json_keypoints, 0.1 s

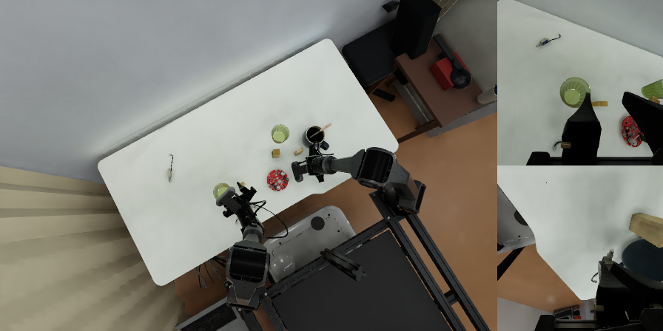R 251 -171 60, 5 -32 -95, 96 -24 13, 12. L 314 175 140, 72 -4 -70, 19 -95 24, 54. Camera 225 162 1258, 13 -7 -99, -50 -87 0
{"right": {"points": [244.4, -133.3, 173.7, 235.3, -167.5, 57.9, 265.9, -175.1, 62.1]}, "left": {"points": [228.4, 179.4, 223.8, 321.2, 139.7, 148.9, 307.3, 210.4, 131.1]}}

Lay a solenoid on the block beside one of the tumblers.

{"right": {"points": [246.7, -131.9, 187.6, 242.3, -166.5, 72.3, 260.9, -173.2, 75.3]}, "left": {"points": [248.7, 196.3, 239.7, 337.3, 159.6, 160.8, 325.9, 220.9, 145.6]}}
